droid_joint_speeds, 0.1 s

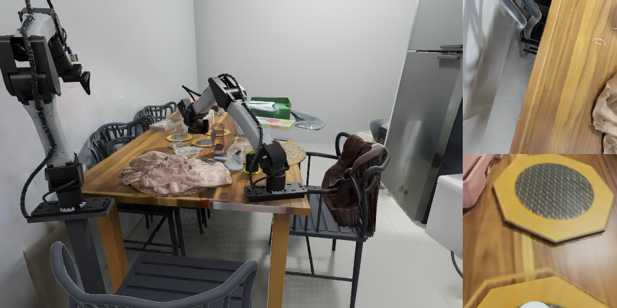R joints 30 141 107 -11 45 30, 574 -110 62, 78 -36 -51, -36 -93 10, 16. L joints 12 76 98 -85 6 10, 271 347 314, 46 -1 -89, 0 -100 2, 93. Camera -727 -57 451, 92 -14 -37, -15 -99 0

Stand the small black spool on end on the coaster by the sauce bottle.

[0.02, 0.18, 0.01, 0.29, 0.11, -0.03, 0.86, 0.00, 0.00, 0.00, 0.00, 0.00, 0.00, 0.00]
